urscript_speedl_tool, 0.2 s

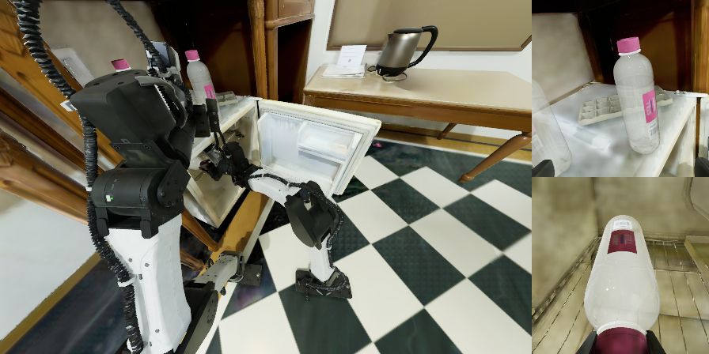R -282 413 445, -94 14 32, 32 0 95, 29. L -187 128 347, -19 -5 98, 96 17 20, 94. Camera 722, -4 75 66, 100 6 0

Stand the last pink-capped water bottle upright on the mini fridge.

speedl(in_tool([-0.064, -0.004, -0.119, -0.08, 0.00, 0.08]), a=5) # right
rq_move(255) # right
speedl(in_tool([0.013, 0.056, 0.018, -0.33, 0.13, 0.43]), a=5) # left
rq_move(1) # left
